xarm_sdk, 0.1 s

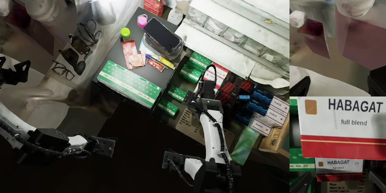R 294 -231 71, 24 -11 -97, -29 -96 4, 94. L 268 513 298, 83 1 -55, 3 -100 2, 94. Camera 105 -11 951, 19 4 -98, 20 -98 0
right.set_servo_cartesian([293.6, -230.7, 71.0, 177.8, -15.0, -16.1])
right.set_gripper_position(850)
left.set_servo_cartesian([267.5, 512.8, 298.2, 177.7, -56.3, 3.4])
left.set_gripper_position(850)

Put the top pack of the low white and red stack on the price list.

right.set_servo_cartesian([296.1, -230.7, 59.5, 179.2, -14.3, -16.0])
